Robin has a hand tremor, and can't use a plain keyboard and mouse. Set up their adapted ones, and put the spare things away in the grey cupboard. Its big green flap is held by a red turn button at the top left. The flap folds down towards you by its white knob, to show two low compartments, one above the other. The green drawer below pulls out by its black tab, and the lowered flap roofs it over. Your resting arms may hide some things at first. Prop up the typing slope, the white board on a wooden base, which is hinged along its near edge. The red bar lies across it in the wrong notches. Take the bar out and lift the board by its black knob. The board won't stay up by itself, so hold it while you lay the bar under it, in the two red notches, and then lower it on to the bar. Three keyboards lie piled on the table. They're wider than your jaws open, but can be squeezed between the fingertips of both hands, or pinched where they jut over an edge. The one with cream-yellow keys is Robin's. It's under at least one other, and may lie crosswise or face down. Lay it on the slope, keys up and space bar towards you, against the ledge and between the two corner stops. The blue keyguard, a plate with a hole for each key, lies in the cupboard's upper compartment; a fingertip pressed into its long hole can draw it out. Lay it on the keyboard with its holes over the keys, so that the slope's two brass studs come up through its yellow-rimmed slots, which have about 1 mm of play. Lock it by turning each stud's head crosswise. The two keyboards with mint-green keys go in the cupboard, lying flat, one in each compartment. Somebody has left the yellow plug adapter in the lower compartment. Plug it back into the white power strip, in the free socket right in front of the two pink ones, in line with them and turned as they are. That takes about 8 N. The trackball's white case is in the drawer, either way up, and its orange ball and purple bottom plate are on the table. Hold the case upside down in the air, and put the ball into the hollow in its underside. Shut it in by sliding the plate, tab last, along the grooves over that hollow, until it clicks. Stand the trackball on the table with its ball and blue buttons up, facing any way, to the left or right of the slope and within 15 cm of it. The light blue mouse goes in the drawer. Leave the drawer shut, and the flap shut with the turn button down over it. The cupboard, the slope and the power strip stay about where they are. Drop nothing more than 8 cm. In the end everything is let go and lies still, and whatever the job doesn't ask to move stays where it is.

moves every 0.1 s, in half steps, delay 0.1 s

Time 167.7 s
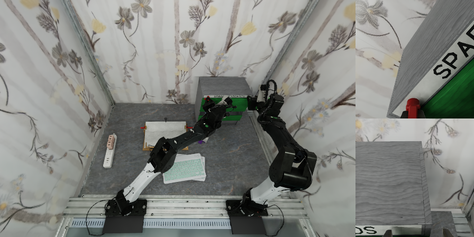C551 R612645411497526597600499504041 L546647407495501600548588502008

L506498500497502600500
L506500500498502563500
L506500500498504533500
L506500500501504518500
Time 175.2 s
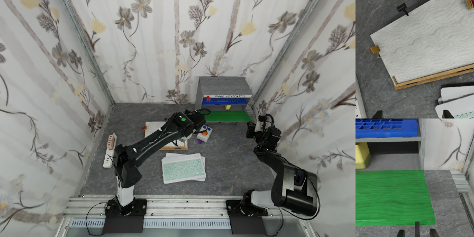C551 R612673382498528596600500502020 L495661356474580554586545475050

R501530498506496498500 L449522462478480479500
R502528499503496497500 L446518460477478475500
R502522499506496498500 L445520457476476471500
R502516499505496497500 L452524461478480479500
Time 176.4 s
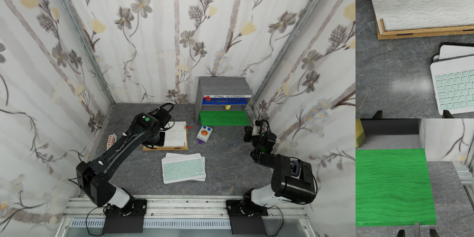C551 R612682382497527596600501503020 L472667341494597524600507495050

L487510481488494493500
L487510481488496495500
L484510479488494495500
L482510480488494495500
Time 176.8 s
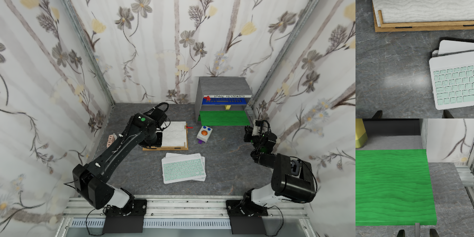C551 R612682382496526596600501504020 L471668340498598521600502499050

L483508482491496496500
L487506483491498498500
L492506486492500500500
L495506489494500502500
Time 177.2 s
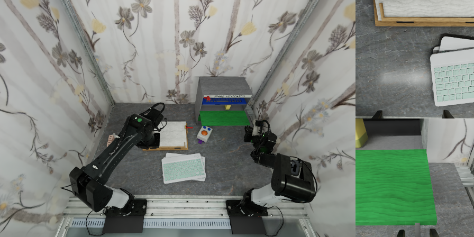C551 R612682382495526596600500505020 L469668338501598519600499502050

L493506489492500502500
L494506491494500502500
L494504491494500502500
L494504493495500503500
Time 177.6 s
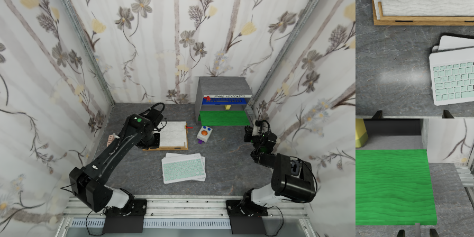C551 R612682382495526596600500505020 L469668338502598518600498502050

L494504493
L497504495
L497504497
hold
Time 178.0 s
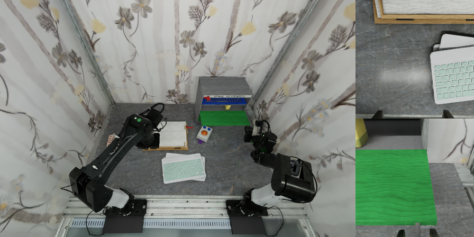C551 R612682382495526596600500505020 L469669337501598517600498502050

R502500499500502500519
R502500499500502500519
R496500499501500502512
R484502500499494504500
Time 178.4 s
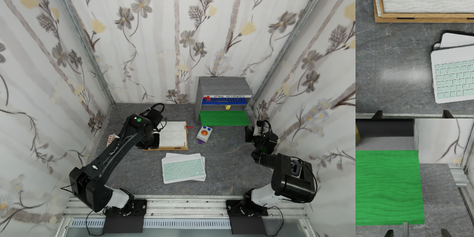C551 R614682382499526597600498502039 L468669337501599517600499502050

R484502502499494504500
R486502502499494504500
R486502502
R490502501
R490502501
R492502500
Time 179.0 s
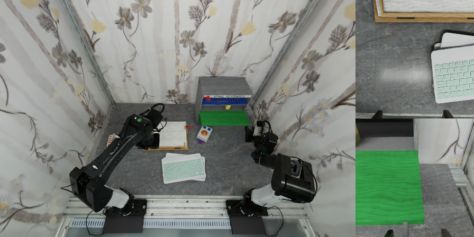C551 R614682382499526597600499502039 L468669337501599517600499502050

R492502500
R492502500
R492502500
R494502500
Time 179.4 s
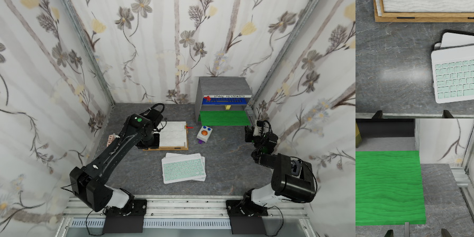C551 R614682382498525597600499502039 L468669337501599516600499502050

R496502501
hold
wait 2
R500480485
R501456471
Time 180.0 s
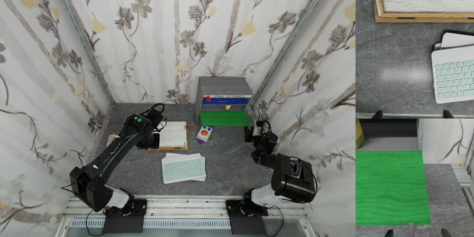C551 R613682382497526597600500503039 L468669337501599517600499502050

R488446478504500499500
R476454494508502498500
R458476515506502500506
R447482528509504502506
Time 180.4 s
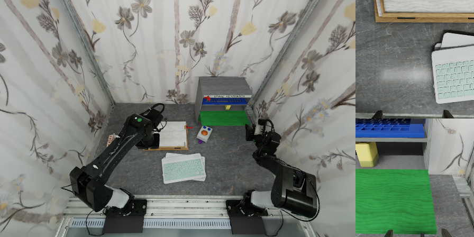C551 R609673380494521598600499506040 L468669337500599517600499502050

R448472538513508501508
R454464545516510500505
R467460548518512499500
R477456547518512499500
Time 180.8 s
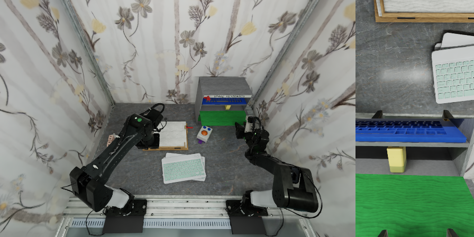C551 R596672384490520598599500510049 L468669337500599517600499502050

R486460543516512500500
R492464539515510500500
R495470535513510501500
R501474527511508501500
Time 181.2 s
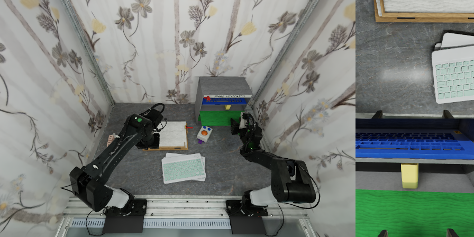C551 R590670389491516598600499510049 L468669337500599517600499502050

R500476525509508502500
R502478522509508502500
R498480525508506500500
R498482525508506500500
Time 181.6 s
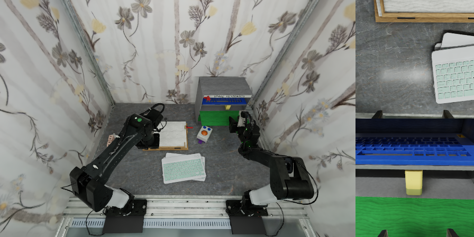C551 R588669391491514599600500509049 L468669337500599517600499502050

R498482525508506500500
R502480522508506500500
R505478517508506500500
R508480514508506500500
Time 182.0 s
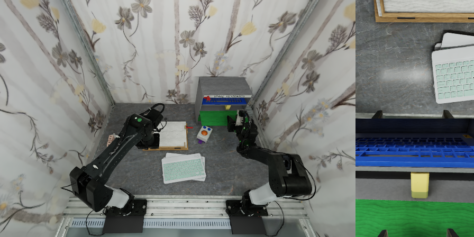C551 R586669393490514598600500510049 L468669337500599517600499502050

R510480514508506500500
R509482512508506500500
R509482512508506500500
R509484510506506500500
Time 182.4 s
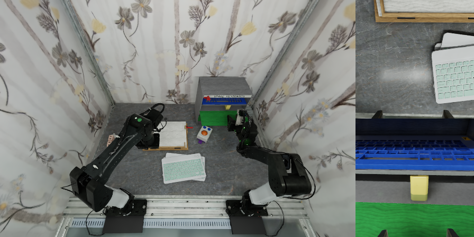C551 R586669394491513599600500509049 L468669337500599517600499502050

R506488507
R503494503
hold
hold
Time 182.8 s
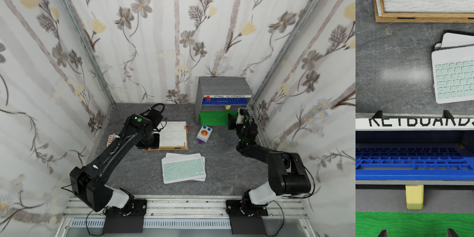C551 R587666395493510599600500507049 L468669337500599517600499502050

hold
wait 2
R498508523494500500500
R496514547489502499500
R495520567485502500500
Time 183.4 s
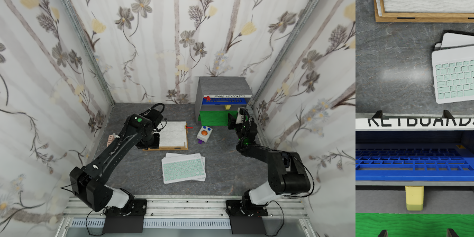C551 R587666397493510599600500507049 L468669337500599517600499502050

R495526567481504499500
R499528542483504498500
R501530535483504498500
R502530531485502500500
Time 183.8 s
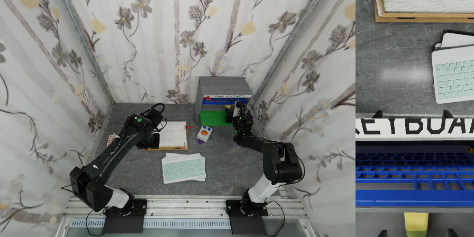C551 R586667407495514599600500506049 L468669337500599517600499502050

R502526531487502499500
R501526527489502499500
R501522520492502500500
R499518521492500500500
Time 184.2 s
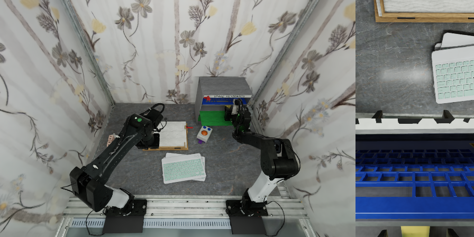C551 R586669412495518598600500505049 L468669337500599517600499502050

R500516515494500500500
R501514512
R501516512
R500516516
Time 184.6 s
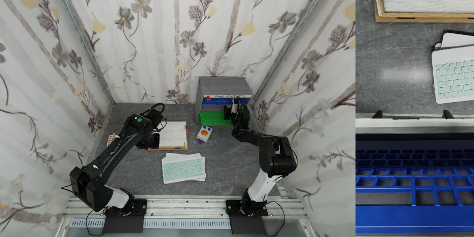C551 R586670415496519598600500505049 L468669337500599517600499502050

R501514518
R499512513
R499512504
R500510500
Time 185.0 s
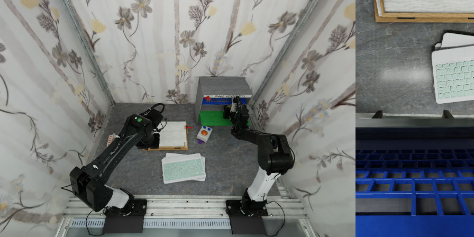C551 R586671418496519598600500504049 L468669337500599517600499502050

R500508500
R500508500
R502508499
R500508500
R500506500
R500504500
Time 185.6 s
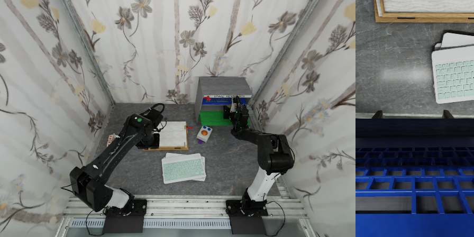C551 R586672418496520598600500505049 L468669337500599517600499502050

R500502500498500501495
R500502500500500500495
R500502500500500500490
R500500500500500500490
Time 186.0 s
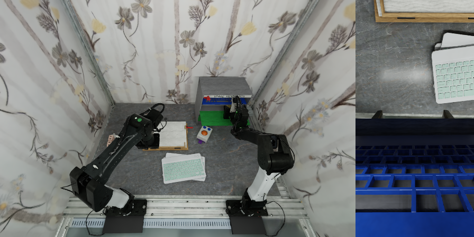C551 R586672418496521598600500505042 L468669337500599517600499502050

R500500500500500500490
R500498500500500500490
R500500500500500500490
R500500500500500500490
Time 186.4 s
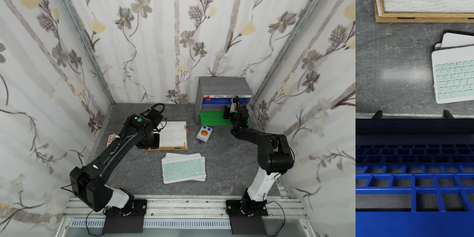C551 R586672418496521598600500505028 L468669337500599517600499502050

R500500500500500500490
R500498500500500500495
R500500500500500500495
R500500500500500500495
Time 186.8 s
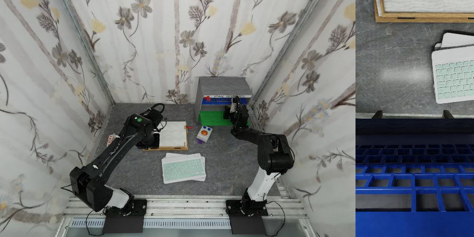C551 R586672418496521598600500505027 L468669337500599517600499502050

R500500500500500500505
R500500500
hold
R500496500 L514502505498496499500
R500494500 L527504507497494497500
R501492481 L539506515493484496500
R503492464 L549500522494476491500
R504492443 L557494528491466490500
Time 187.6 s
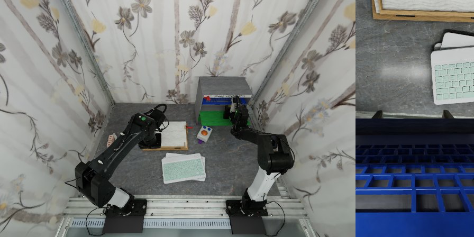C551 R586672417496521598600500505027 L471671339499599513600501506050

R503490427 L560494525489458488500
R502490423 L561496521484454488500
R503488425 L560498515482452488500
R490480432504498499500 L556500510480450489500
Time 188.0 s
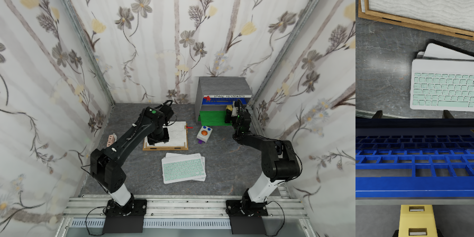C551 R586672408496523597600500504027 L479672345500600508597498524050

R477470438506494500500 L557500506481450491500
R458464435508490500500 L551500497481454492500
R448462429508488500500 L545500490483460492500
R457470437506490500500 L531498486486468493500
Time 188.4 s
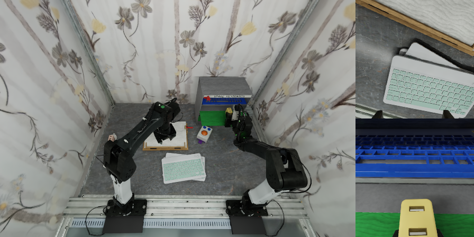C551 R582669399492521597600500508027 L487674349502600502590497544050

R453480440506492500500 L525496485488474495500
R451490439506492498500 L524496488489480497500
R442498430504492499500 L524498488489482497500
R459492447506494500500 L520498489491488496500
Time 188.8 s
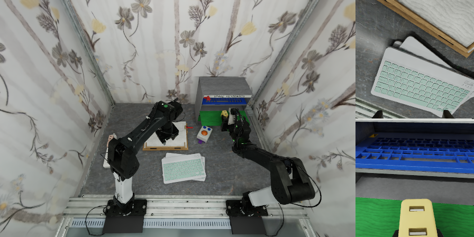C551 R572667390485519597599499515027 L491674348503600499584498555050

R460488451509496502500 L513498486493492498500
R458494451509496502500 L509494487493494498500
R443500441509492502500 L509494487495496497500
R459490453509494502500 L507492488
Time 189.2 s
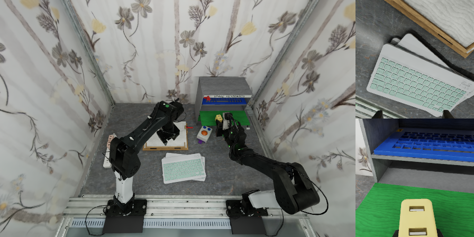C551 R562668383480519596598498521027 L492675348504600497581498558050

R462488456511496503500 L508494490
R457490455512496505500 L506494490
R443500447512492505500 L505494495
R460496457510494506500 L501498496
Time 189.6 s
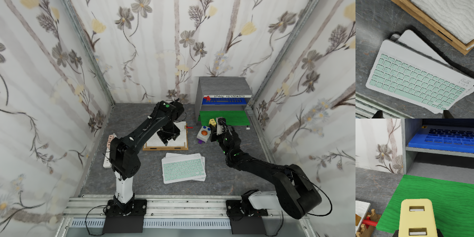C551 R552670376474518595596497527027 L493674347505600496581498559050

R463494462512496505500
R461498461510496506500
R444508453510492506500
R459512463505496505500
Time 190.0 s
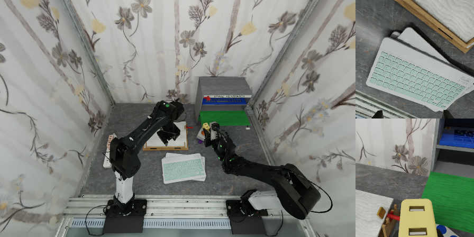C551 R542670369467515593594497534027 L493674347505600496581498559050

R462516467505496505500
R460514465506496507500
R445518457506492507500
R460514465503494505500
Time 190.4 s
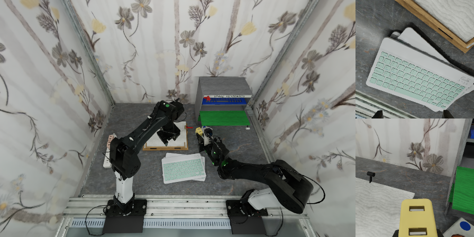C551 R532674363462515591592496539027 L493674347505600496581498559050

R463510468504494507500
R461510469504494507500
R444518459504490507500
R456512468504492507500
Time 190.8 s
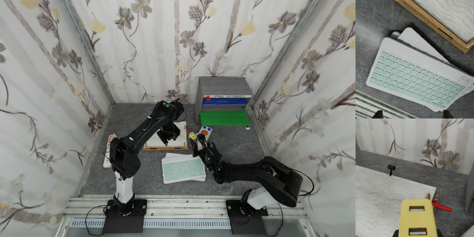C551 R523678357456516588589496545027 L493674347505600496581498559050

R457504470504494509500
R454496473505494513500
R437502465505490513500
R450496474505492511500
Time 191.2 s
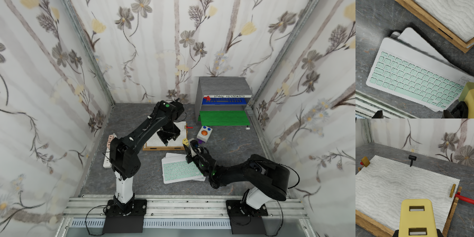C551 R513684351450517585586496551027 L493674347505600496581498559050

R457494478505494511500
R464488482505496513500
R462492481504496514500
R468496480503494512500
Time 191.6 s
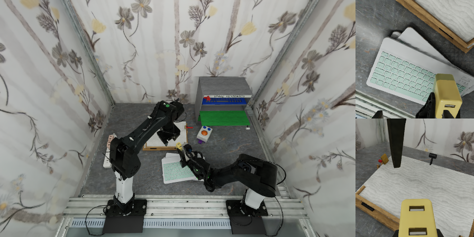C551 R505687347445516582583496556027 L493674347505600495581499559050

R480490489503498510500
R483488492503500510500
R486486493503500510500
R485492491502500508500
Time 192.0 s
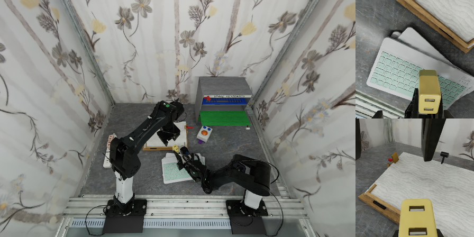C551 R501688344443515580581497558027 L493674347505600495581499559050

R488494493502500508500
R488494493502500508500
R488492493502500508500
R490490494502502508500
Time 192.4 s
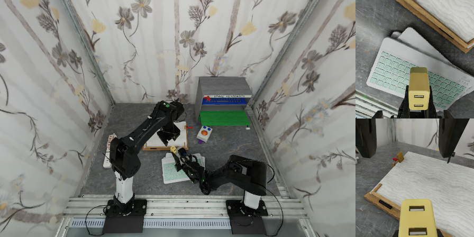C551 R498689343442515580580498559027 L493674347505600495581499559050

R495488497502502508500
R500488500502502508500
R504490501502502506500
R504490501502502506500
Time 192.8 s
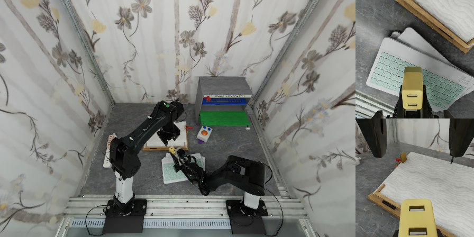C551 R497689342441514580580498560027 L493674347505600495581499559050

R504490501502502506500
R502492501
R502494499
hold
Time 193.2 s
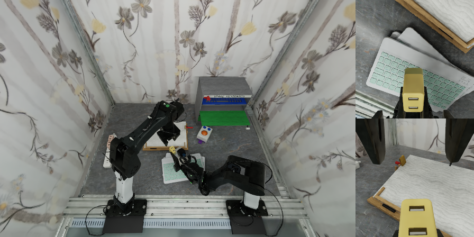C551 R497688342442513580581499559027 L493674347505600495581499559050

hold
hold
hold
R502504499
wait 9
L506516492
L511530487501502502500
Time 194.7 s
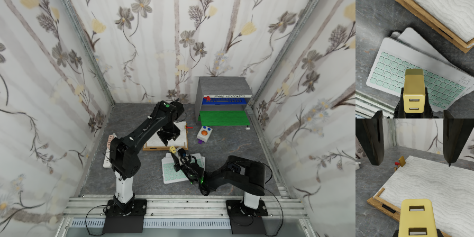C551 R497688342442512580581500559027 L493674347505600495581499559050

L513528486
L516518492506500498500
L516508498509498496500
L512508497509496496500
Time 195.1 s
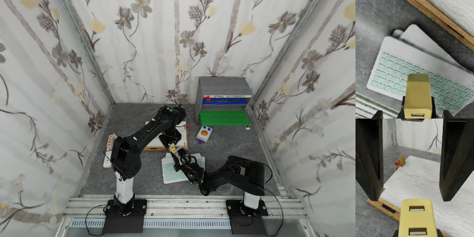C551 R497688342442512580581500559027 L494681344502600492582503558050

L510498499509498494500
L509494502509498494500
L507490502509498494500
L504492501509498494500
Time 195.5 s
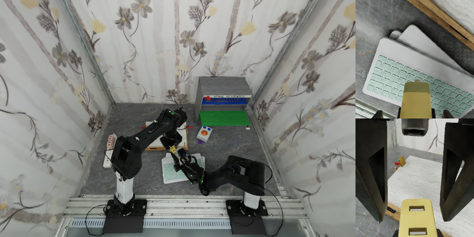C551 R497688342442512580581500559027 L495686344501600492581503558050

L504494499509498494500
L504488499509498494500
L506480500509498494500
L507474502509498494500
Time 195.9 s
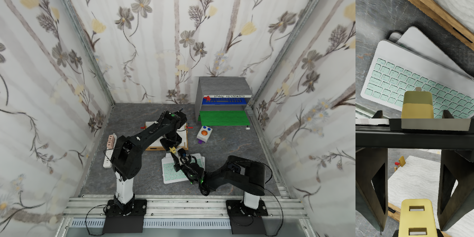C551 R497688342442512580581500559027 L495689343501600492581504558050

L504472501509498494500
L504472499509498494500
L504472499509498494500
L504476499507500496500
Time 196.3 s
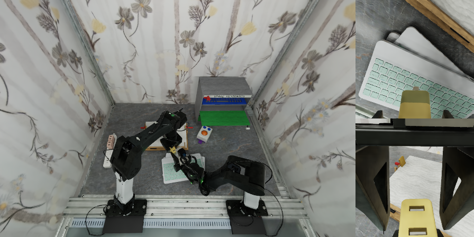C551 R497688342442512580581500559027 L495687344503600494581501559050

L502486499
hold
hold
L500500500498500501460
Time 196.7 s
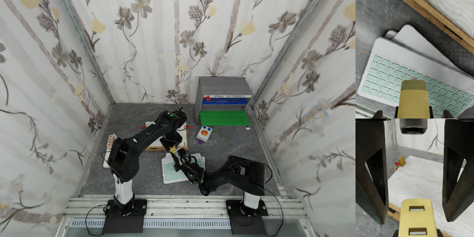C551 R497688342442512580581500559027 L495685344504600496581499559050

L500500500498500501460
L500500500500500500468
L500500500498500501475
L500500500498500501475
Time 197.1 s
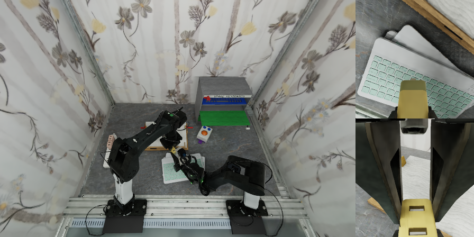C551 R497688342442512580581500559027 L495685344504600496581499559026

L500500500500500500475
hold
hold
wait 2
R500502500500500500523
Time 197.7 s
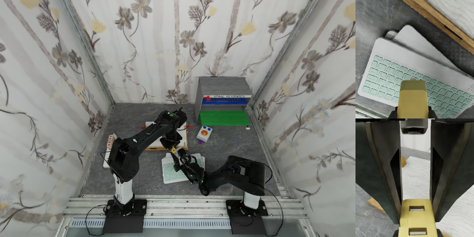C551 R497687342442512580581500559027 L495685344504600496581499559026

R500502500500500500523
R500500500500500500515
hold
hold
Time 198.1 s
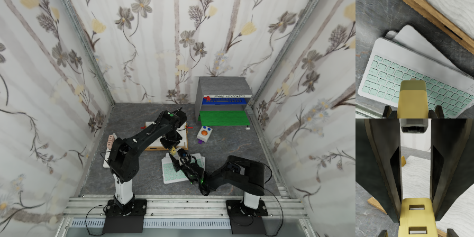C551 R497688342442512580581500559049 L495685344504600496581499559026

hold
R509498487
R518496475
R526492464
R525478460
R516466475502502508500 L490496501
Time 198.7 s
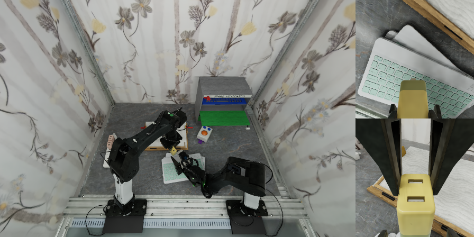C551 R500691338441516579580497560049 L495685344504600496581499559026

R508466490503504510500 L480488503498504501490
R504474499502504508500 L457480501498508501490
R502482499502504506500 L436472500498512501490
R501482498502502506500 L415468500498516499490
